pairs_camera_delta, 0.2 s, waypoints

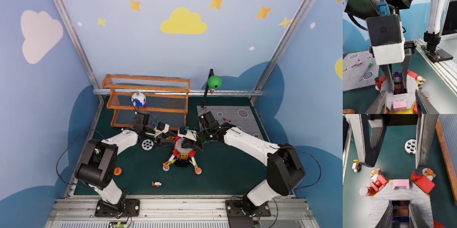R 70 156 824, -71 40 58, 10 -76 64, 21. L 12 124 786, 97 22 3, -17 81 -56, 42. Camera 882, 2 -64 -77

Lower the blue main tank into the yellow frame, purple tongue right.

R: position x=+1 y=-5 z=-8 rotation rx=+0.7 ry=-0.8 rz=+0.6 grip=-14 | L: position x=-32 y=+5 z=+12 rotation rx=-4.9 ry=-7.2 rz=+0.7 grip=+1
